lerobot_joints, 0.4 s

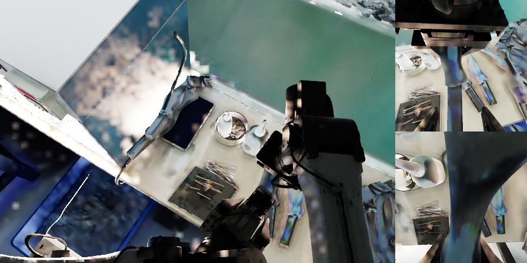R joints 25 119 111 -73 0 32, 395 -46 149, 14 7 -99, -13 -99 -9, 39. L joints -58 83 50 -11 -35 -30, 284 -39 165, 80 -19 -57, -22 -97 1, 55. Camera 150 0 756, 35 20 -91, 50 -87 0
{"right_j1.pos": 24.8, "right_j2.pos": 118.9, "right_j3.pos": 110.7, "right_j4.pos": -73.0, "right_j5.pos": -0.3, "right_j6.pos": 32.3, "right_grip.pos": 42, "left_j1.pos": -57.8, "left_j2.pos": 82.7, "left_j3.pos": 49.7, "left_j4.pos": -11.2, "left_j5.pos": -35.3, "left_j6.pos": -30.3, "left_grip.pos": 58}

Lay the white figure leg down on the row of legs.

{"right_j1.pos": 17.5, "right_j2.pos": 117.0, "right_j3.pos": 99.7, "right_j4.pos": -66.5, "right_j5.pos": -0.3, "right_j6.pos": 23.8, "right_grip.pos": 0, "left_j1.pos": -53.0, "left_j2.pos": 77.8, "left_j3.pos": 49.4, "left_j4.pos": -22.6, "left_j5.pos": -35.9, "left_j6.pos": -28.4, "left_grip.pos": 39}
